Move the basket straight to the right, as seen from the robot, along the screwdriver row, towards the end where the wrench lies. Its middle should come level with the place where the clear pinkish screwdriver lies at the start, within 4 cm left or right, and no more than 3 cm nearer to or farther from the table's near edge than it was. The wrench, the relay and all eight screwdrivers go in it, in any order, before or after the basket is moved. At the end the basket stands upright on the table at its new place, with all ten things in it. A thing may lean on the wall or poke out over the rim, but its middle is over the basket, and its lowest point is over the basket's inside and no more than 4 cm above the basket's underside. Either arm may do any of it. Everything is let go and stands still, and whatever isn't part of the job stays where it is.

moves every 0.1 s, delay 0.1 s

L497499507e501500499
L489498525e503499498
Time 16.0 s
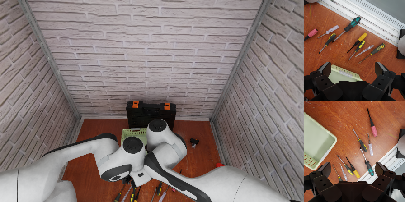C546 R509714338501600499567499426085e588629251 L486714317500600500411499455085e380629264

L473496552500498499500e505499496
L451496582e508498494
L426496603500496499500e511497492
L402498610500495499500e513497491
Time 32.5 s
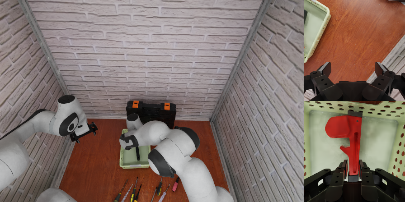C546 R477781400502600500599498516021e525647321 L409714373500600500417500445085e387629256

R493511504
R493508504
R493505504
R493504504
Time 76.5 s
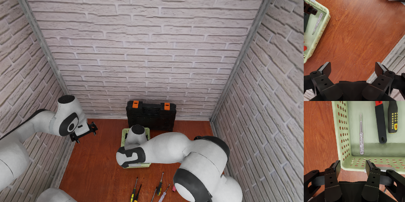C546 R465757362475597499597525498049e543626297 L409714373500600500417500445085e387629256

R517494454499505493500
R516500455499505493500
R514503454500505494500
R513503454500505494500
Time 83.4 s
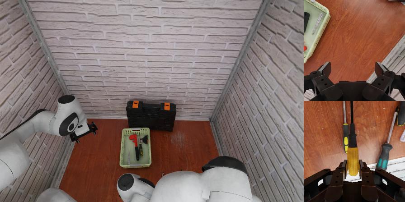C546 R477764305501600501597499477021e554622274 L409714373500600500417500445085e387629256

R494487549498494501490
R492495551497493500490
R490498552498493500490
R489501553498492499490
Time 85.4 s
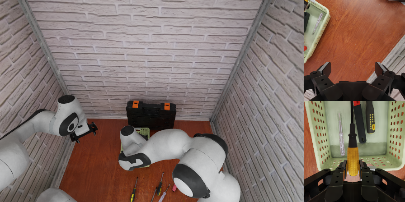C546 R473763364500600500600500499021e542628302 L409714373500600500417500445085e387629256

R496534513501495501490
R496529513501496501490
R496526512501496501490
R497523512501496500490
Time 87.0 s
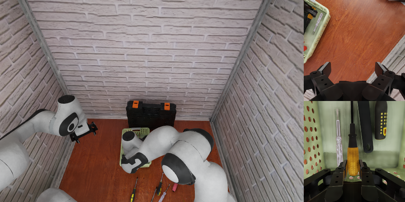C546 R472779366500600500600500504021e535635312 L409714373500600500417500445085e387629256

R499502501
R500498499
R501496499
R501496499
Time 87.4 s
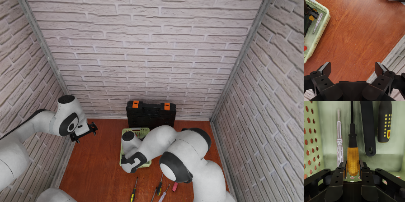C546 R471781367500600500600500505021e534637314 L409714373500600500417500445085e387629256

R502496499
R502496499
R502496499
R502496499
R502497499
R503498498
R503499497
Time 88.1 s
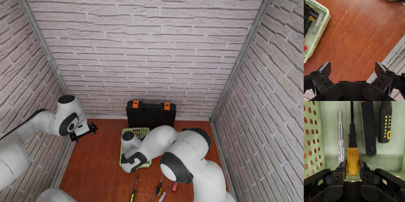C546 R471780367499600500600501505021e534636314 L409714373500600500417500445085e387629256

R503500497
R503500497
R502500498
hold
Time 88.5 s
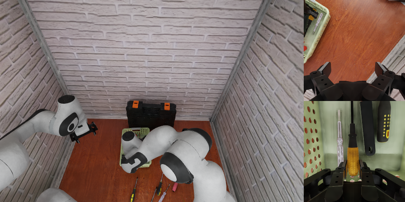C546 R472780367500600500600500505021e534636313 L409714373500600500417500445085e387629256

hold
hold
hold
R500500500500500500514
R500499500500500500514
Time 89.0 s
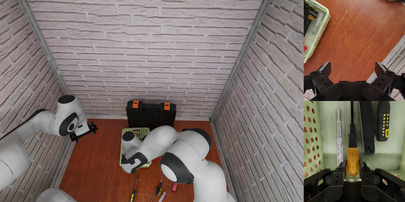C546 R472780367500600500600500505021e534636313 L409714373500600500417500445085e387629256

R500484499500501500514
R500468498500501500509
R500448489500503500514
R500433479499505500514
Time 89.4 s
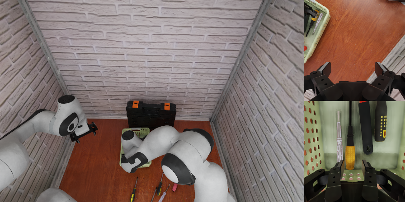C546 R472776367501600501600499505035e536634311 L409714373500600500417500445085e387629256

R501437467499506501514
R503447458499507501500
R505465452500507501500
R506480448499507501500
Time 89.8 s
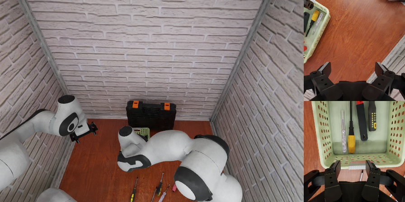C546 R472758360501600501600499501049e544627298 L409714373500600500417500445085e387629256

R505493446499507501500
R504499446499507501500
R503503447499507501500
R502504448499507502500
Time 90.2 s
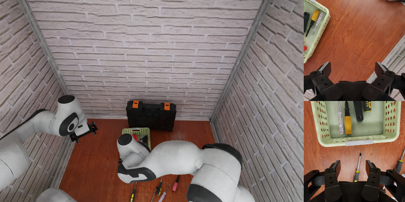C546 R474754345502600500600498497049e549623287 L409714373500600500417500445085e387629256

R501504449500507502500
R501504450500507503500
R501507451501507503500
R501510452501507503500
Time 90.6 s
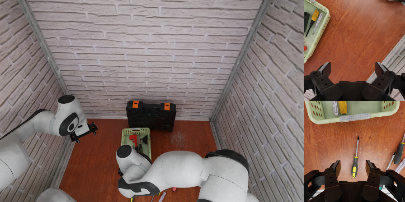C546 R475756330502600499600498492049e552622281 L409714373500600500417500445085e387629256

R500520457501507503500
R500528462500507502500
R499537471500507502500
R497544477499507502500
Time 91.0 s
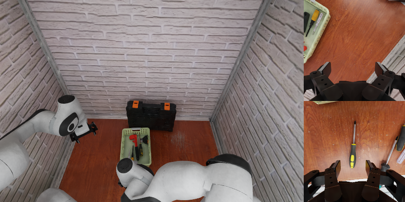C546 R476761318502600501599498488049e553622277 L409714373500600500417500445085e387629256

R494549485499507502500
R492550490498506501500
R490545493497505501500
R490539496497504501500
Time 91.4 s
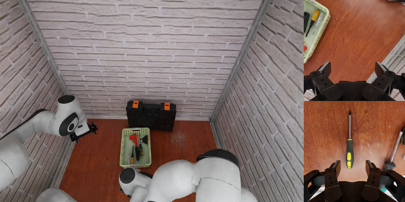C546 R478772313501600503599499483049e548623282 L409714373500600500417500445085e387629256

R490533500497504501500
R489527502498503501500
R487523502498503502500
R487519500498502502500
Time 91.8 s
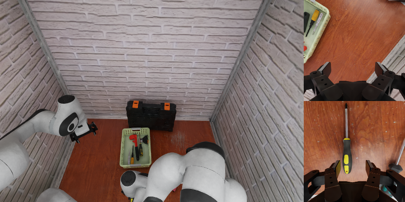C546 R479780313502600502598499481049e541626290 L409714373500600500417500445085e387629256

R487518499498502502500
R487517497
R487517497
R487518497
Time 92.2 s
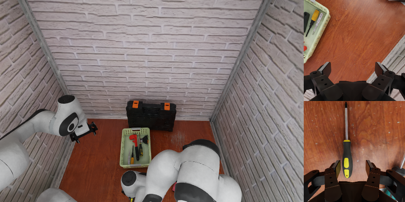C546 R478783313501600501598499481049e538627293 L409714373500600500417500445085e387629256

R487515498
R488513498
R488510498
R488509498
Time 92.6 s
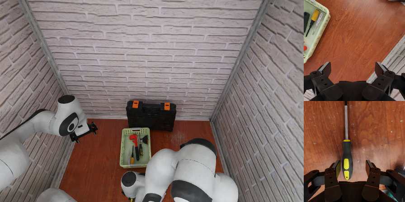C546 R478785313501600501598499481049e536628295 L409714373500600500417500445085e387629256

R488508498
R488508498
R490508498
R493507499
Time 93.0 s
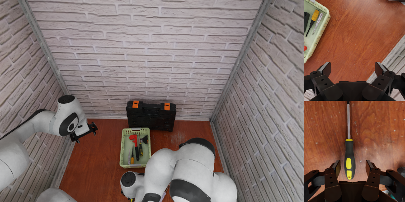C546 R476785313500600501598500480049e535629296 L409714373500600500417500445085e387629256

R497505500
R499502501
hold
R501497501
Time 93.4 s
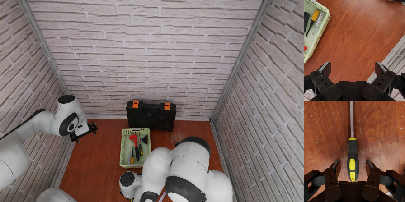C546 R475788313500600499598500479049e533630298 L409714373500600500417500445085e387629256

R501496500
R501496500
R501496500
R501496500
R501496500
R501496500
R502496500
R502497499
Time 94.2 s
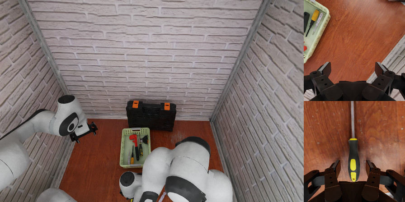C546 R475787313500600500598500479049e533630298 L409714373500600500417500445085e387629256

R503498499
R504500498
R504500498
R503501499
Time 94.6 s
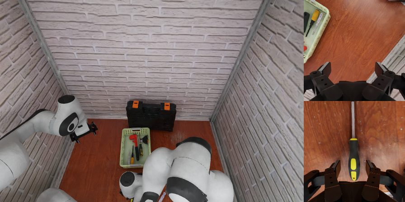C546 R475787313499600500598501480049e533630298 L409714373500600500417500445085e387629256

hold
hold
hold
hold
R499500501500500500460
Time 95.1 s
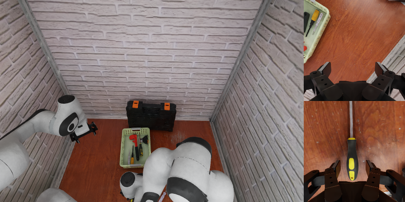C546 R475787313500600500598500480049e533630297 L409714373500600500417500445085e387629256

R499499501500500500460
R499499501500500500460
R499499501500500500467
R499485501500500499478
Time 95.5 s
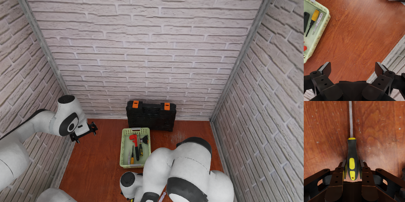C546 R475787313500600500598500480022e534629297 L409714373500600500417500445085e387629256

R499471500500500499478
R499448504500499498478
R500430509500497496490
R504426520501496496490
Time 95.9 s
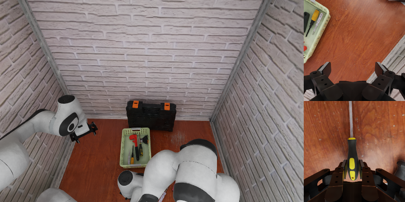C546 R475780311503600498598497478022e539627292 L409714373500600500417500445085e387629256

R506428529501496496490
R508447537501496497490
R509466541499496497490
R509486544497497497490
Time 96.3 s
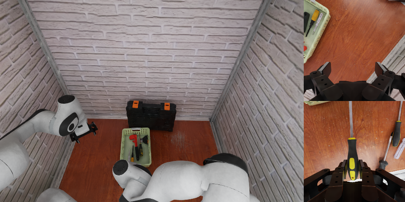C546 R477759319508600502598492481022e552622277 L409714373500600500417500445085e387629256

R508499547496497496490
R507505550496496495490
R505508551496496495490
R503510551496496495490
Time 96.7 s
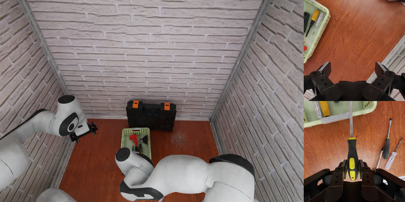C546 R482754332512599501598488482022e554622278 L409714373500600500417500445085e387629256

R502511551496496495490
R502511551496496495490
R502510551496495495490
R503510552496495496490
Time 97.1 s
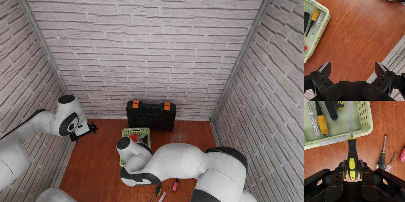C546 R485755345518598501597483483022e551623286 L409714373500600500417500445085e387629256

R503510553496495496490
R504511553496496496490
R505511553496496495490
R503522546496496495490
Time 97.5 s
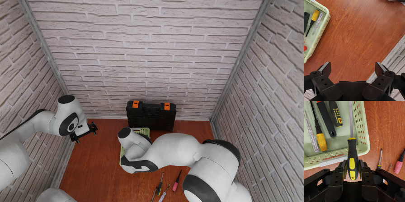C546 R488754359522598500597478485022e548625294 L409714373500600500417500445085e387629256

R501532538496496495490
R498545526496496496490
R497550516496495496490
R495545511497496497490
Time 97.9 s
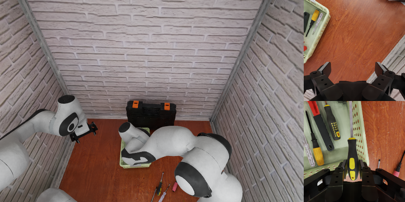C546 R491760367527596498596473488022e544628302 L409714373500600500417500445085e387629256

R494541509498497498490
R493535509
R493531509
R494527508
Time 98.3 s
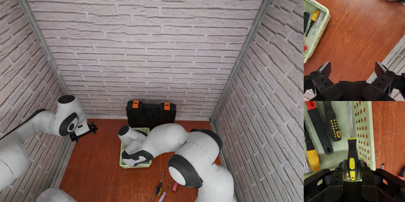C546 R491769368530595497595470491022e540632309 L409714373500600500417500445085e387629256

R494524508
R494522507
R494521507
R494522507
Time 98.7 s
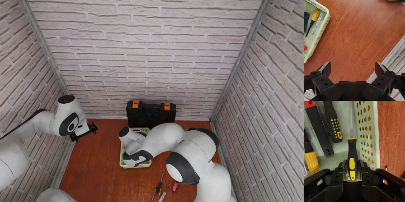C546 R491773368530595496595470491022e539633312 L409714373500600500417500445085e387629256

R494522507
R495522507
R495519507
R495517507
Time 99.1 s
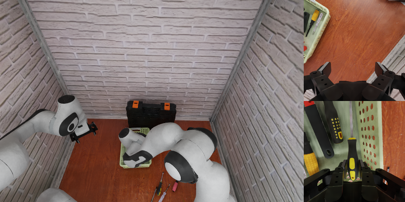C546 R491775368530595497595470491022e538634313 L409714373500600500417500445085e387629256

R494514507
R494513507
R494513506
R495513506
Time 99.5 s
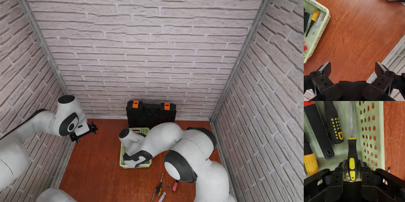C546 R491776368530595497595470491022e537635314 L409714373500600500417500445085e387629256

R495512505
R497509504
R498505503
hold
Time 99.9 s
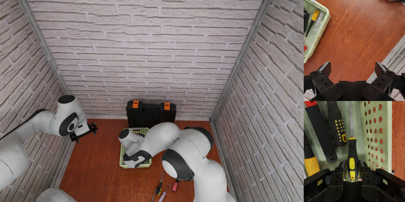C546 R489779370529596497595470492022e536637316 L409714373500600500417500445085e387629256

R500498500
R500496499
R501496499
R501496498
R502497498
R502497498
R502497498
R502497498
R502497498
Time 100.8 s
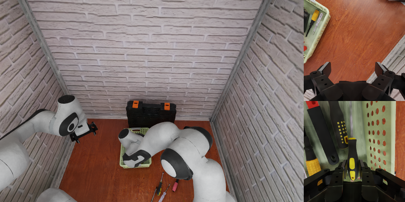C546 R489780370529596497595471491022e535637317 L409714373500600500417500445085e387629256

R502498498
R502499497
R502500498
R501500498
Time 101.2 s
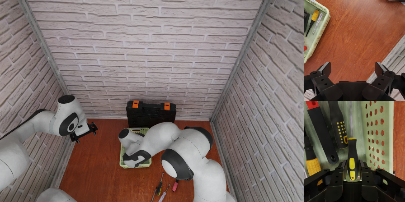C546 R489779370529596497595471491022e536637316 L409714373500600500417500445085e387629256

hold
hold
hold
hold
R500500500500500500514 L511503500500502500472
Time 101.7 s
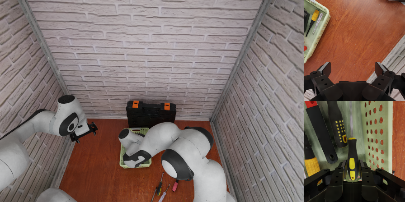C546 R489779370529596497595471492022e536637316 L409714373500600500417500445085e387629256

R500499500500500500513 L522506500500504500472
R501484500500500500513 L533509499500506500474
R502470500500500500508 L541512498500508499489
R502470500 L534512498500506499500
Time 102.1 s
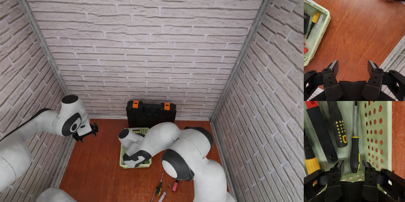C546 R489778370529596498595470491036e536636315 L413715373498600500415499448057e388628257

R506462499500502501500 L532512497500504498500
R509459497499503503500 L530511496500503498500
R513456496498503504500 L532511496500503498500
R513465496498502504500 L528510496501503498500
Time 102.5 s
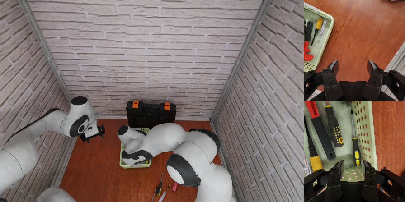C546 R490767371530595500595470488036e540632309 L421717372498600499411498454057e388627260

R519465497498502504500 L529510495501503498500
R523466497498502504500 L531511494501503498500
R527465497497502505500 L534512492500503498500
R523472497497502504500 L528510493500502498500
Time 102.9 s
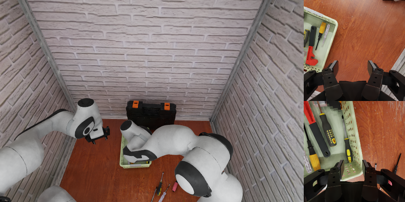C546 R495756371527596500595473485036e546627301 L428719372498600500409498458057e389626262

R527473498498502504500 L532512492500503498500
R531473498498502505500 L537513491500505498500
R526480498498501504500 L533512491500504498500
R531480498498501505500 L538514488500505498500
